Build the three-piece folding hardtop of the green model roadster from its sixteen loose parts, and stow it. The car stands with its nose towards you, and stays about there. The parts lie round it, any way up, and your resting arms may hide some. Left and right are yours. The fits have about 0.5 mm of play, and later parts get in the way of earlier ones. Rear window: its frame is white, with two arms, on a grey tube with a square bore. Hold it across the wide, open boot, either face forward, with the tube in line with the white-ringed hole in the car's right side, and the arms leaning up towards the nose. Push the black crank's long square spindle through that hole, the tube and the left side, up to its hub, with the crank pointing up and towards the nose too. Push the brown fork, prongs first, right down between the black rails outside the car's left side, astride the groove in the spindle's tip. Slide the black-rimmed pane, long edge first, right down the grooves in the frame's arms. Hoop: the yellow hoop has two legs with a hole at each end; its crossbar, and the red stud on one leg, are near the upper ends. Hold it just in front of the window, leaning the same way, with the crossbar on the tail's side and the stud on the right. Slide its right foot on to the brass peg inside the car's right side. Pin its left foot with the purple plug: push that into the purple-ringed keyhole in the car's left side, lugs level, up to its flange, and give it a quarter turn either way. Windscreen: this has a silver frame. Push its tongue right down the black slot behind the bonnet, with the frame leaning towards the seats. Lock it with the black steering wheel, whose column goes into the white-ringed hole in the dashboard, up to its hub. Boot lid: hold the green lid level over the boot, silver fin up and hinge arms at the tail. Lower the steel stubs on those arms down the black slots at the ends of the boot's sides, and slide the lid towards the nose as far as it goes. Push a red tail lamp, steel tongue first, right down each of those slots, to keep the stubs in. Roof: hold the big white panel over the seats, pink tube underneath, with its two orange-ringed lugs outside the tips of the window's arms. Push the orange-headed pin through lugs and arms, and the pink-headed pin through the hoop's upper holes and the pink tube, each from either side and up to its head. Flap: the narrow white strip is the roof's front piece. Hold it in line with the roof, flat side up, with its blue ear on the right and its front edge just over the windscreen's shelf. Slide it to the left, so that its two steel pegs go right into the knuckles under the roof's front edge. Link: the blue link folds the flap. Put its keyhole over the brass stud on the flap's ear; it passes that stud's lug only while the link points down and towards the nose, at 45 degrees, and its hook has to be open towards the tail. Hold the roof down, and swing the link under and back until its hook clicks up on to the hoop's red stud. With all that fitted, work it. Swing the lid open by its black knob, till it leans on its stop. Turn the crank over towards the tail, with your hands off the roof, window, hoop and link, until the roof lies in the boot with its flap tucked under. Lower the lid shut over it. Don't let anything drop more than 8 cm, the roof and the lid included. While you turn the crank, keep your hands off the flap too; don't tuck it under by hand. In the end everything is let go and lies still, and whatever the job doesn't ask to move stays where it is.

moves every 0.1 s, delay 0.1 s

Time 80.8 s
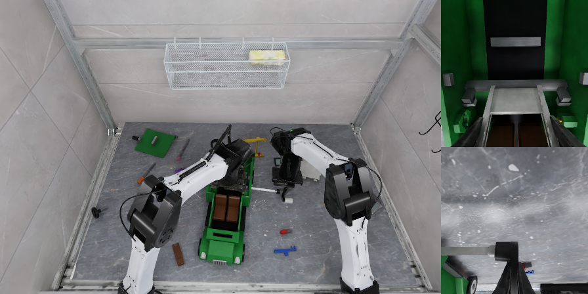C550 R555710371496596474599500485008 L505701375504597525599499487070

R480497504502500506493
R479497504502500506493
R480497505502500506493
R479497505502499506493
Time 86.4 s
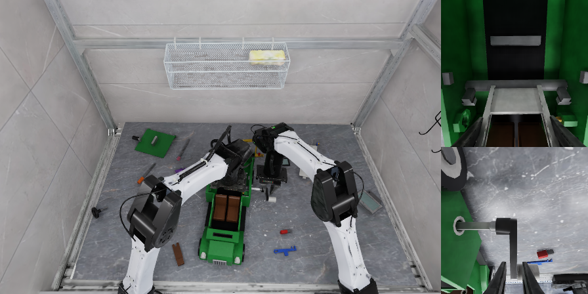C550 R541702368497596473599499484019 L505701375504597525599499487070

R502458496506496511500
R502464500506497511500
R502467503507495515500
R503474505507494518500
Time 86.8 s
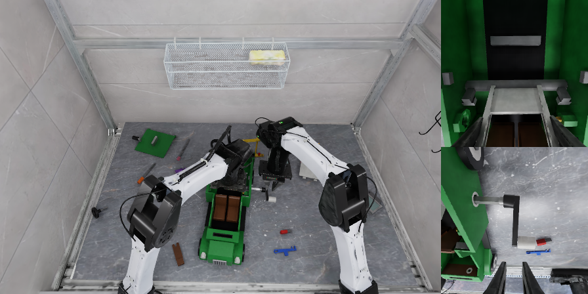C550 R541691367490597479599508487019 L505701375504597525599499487070

R503479506509492521500
R501480510512491523500
R498482513515490525500
R495485515516490526500
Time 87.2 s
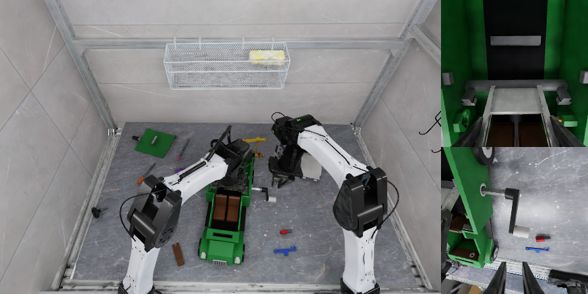C550 R545687367474595482597525491019 L505701375504597525599499487070

R495490516516489527500
R494493518517489527500
R494497518518489527500
R494499518519489527500
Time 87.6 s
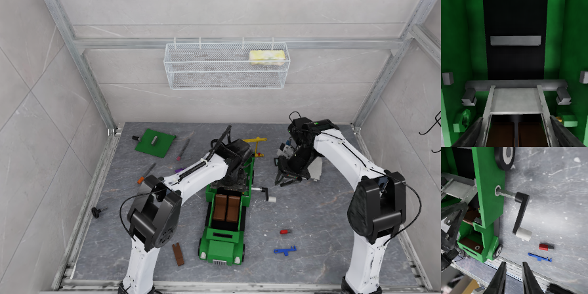C550 R547688368458590487590543499019 L505701375504597525599499487070

R494502518519489527500
R494504520520490528500
R494509520521490528500
R495511520521490528500
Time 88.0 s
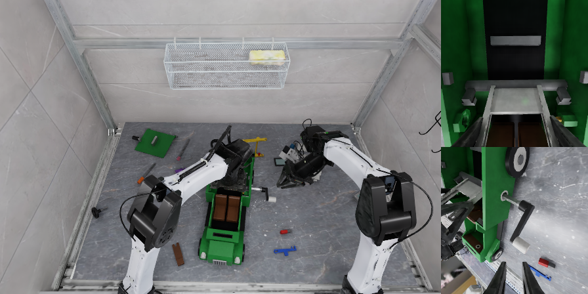C550 R549694369438578491577563509019 L505701375504597525599499487070

R495515520522490528500
R495519520521490526500
R495520517517492521500
R494519515514493518500
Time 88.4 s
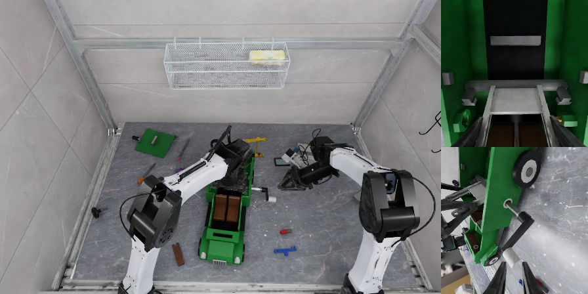C550 R550700371425566496564574521019 L505701375504597525599499487070

R494514513513494515500
R496513512512495514500
R497513510510496512500
R498510509508497510500
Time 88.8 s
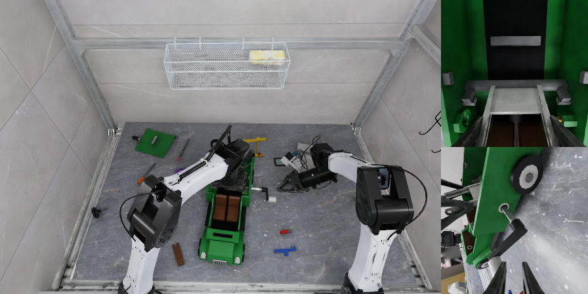C550 R550706373418557497554579530019 L505701375504597525599499488070

R497508508507497509500
R497508507506498508500
R497509506505498508500
R498511505504499507500
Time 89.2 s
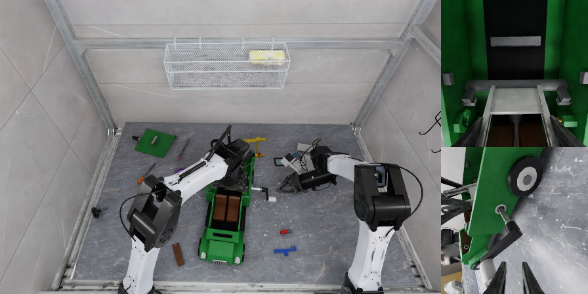C550 R550708374416554498551580533019 L505701375504597525599499488070

R498510505504499507500
R499508505504499506500
R498504506504499506500
R498503506504499505500
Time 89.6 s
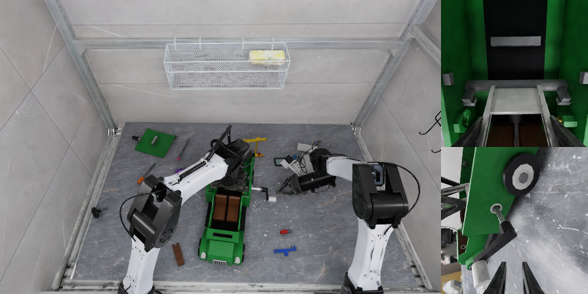C550 R550711374415553498549580534019 L505701375504597525599499487070

R498502505503499505500
R498502505503499505500
R498502505503499505500
R498502505503500505500
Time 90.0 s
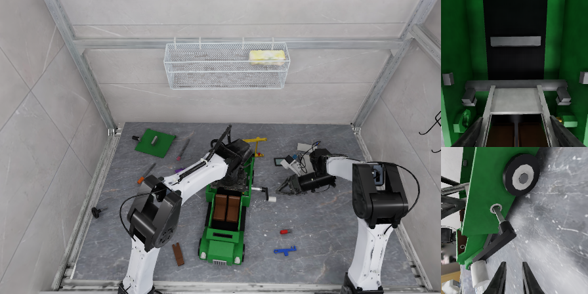C550 R550711374415553498549580535019 L505701375504597525599499487070

R498502505502500505500
R498501505502500505500
R498501504502500505500
R498501505502500505500
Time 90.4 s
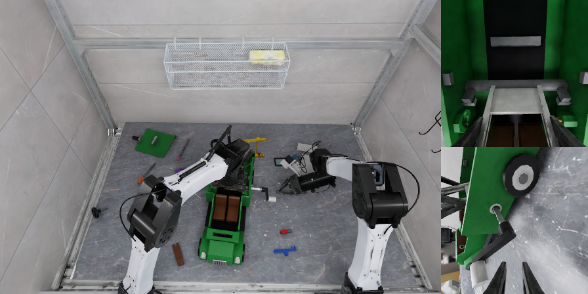C550 R550711374415553498549580535019 L505701375504597525599499487070

R498501504502500505500
R498501504502500505500
R498501504502500505500
R498501504502500505500
R498501504502500505500
R499502504501500504500
R499502502
hold
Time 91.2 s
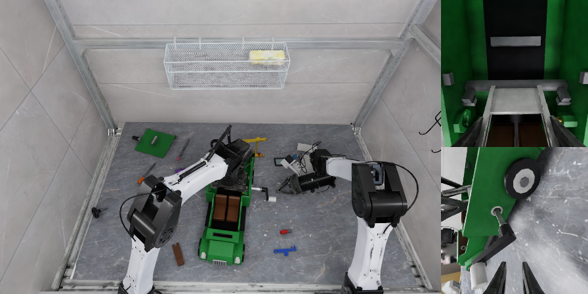C550 R549711375413550498546581535019 L505701375504597525599499487070

R499499502
hold
hold
R497500501501499501481
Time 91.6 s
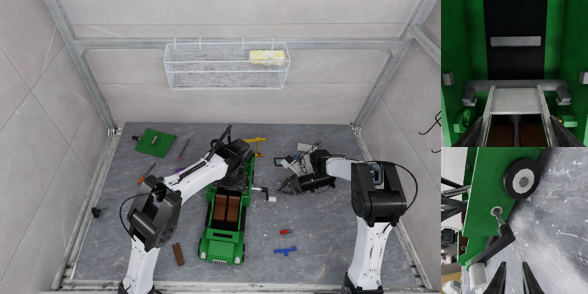C550 R549711375413550499546582535019 L505701375504597525599499487070

R494501501501499501481
R491502501501499501495
R492502500
R491503499
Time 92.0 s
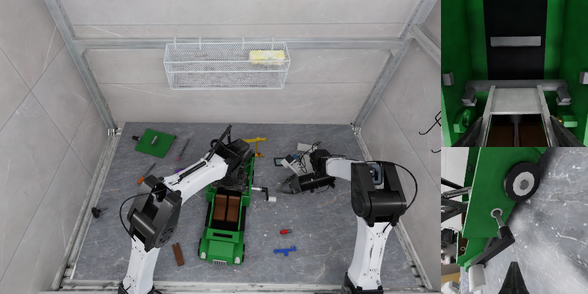C550 R549711376413549500545581537000 L505701375504597525599499487070

R488504499
R488503499
R487502500
R488502500
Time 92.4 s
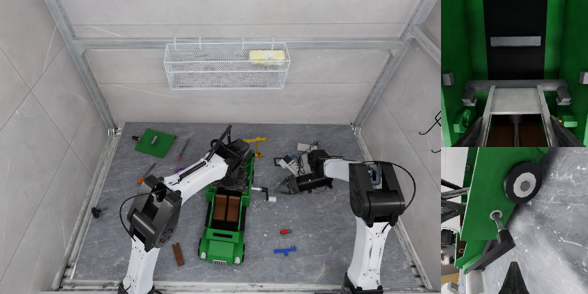C550 R547712376413549500545581537000 L505701375504597525599499487070

R490502499
R489501499
R488500499
R487500500
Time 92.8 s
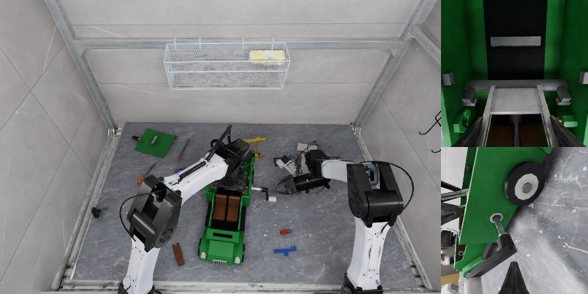C550 R545713376413549500545581536000 L505701375504597525599499487070

R486499500500499500500
R486498501
R487499500
R488499500
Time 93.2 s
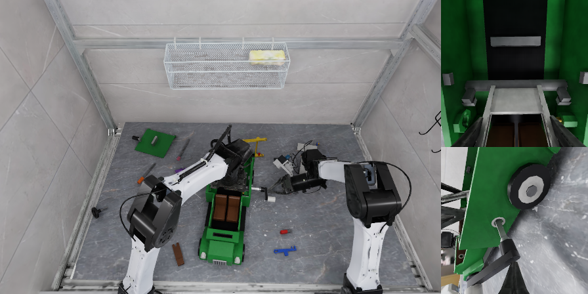C550 R542713376412548499545582536000 L505701375504597525599499487070

R488499500
R487498501
R486498501
R486498500
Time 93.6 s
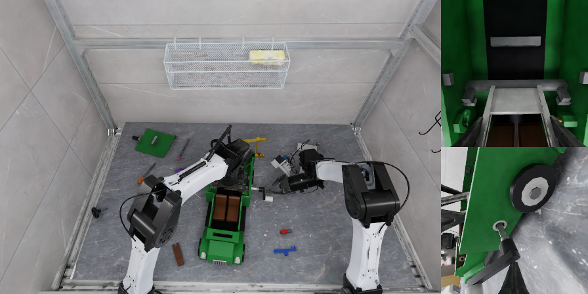C550 R540713376412548499545582536000 L505701375504597525599499487070

R487498500
R487499501
R486498501
R487498502
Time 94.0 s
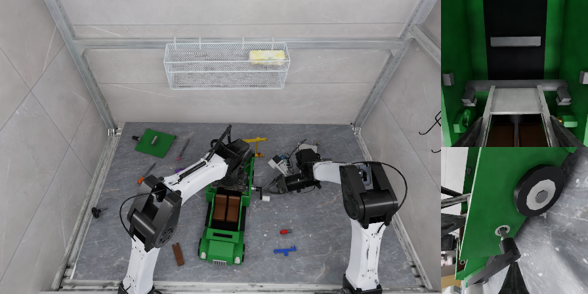C550 R537713376412548498544583535000 L505701375504597525599499487070

R487498502
R487499502
R485499502
R486499502
